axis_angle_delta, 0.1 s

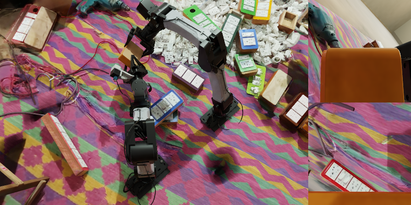R 445 -69 176, 15 71 -69, -80 -33 -50, 82. L 408 -22 191, 91 -41 -1, -25 -59 76, 42. Camera -26 212 1073, 24 -20 -95, -65 -76 0

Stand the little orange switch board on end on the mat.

right position: 0.0 0.0 0.0; rotation: 0.52 0.34 -0.78 0.4; gripper: 4.0
left position: 0.0 0.3 0.1; rotation: -0.28 -0.28 0.92 0.8; gripper: 0.0
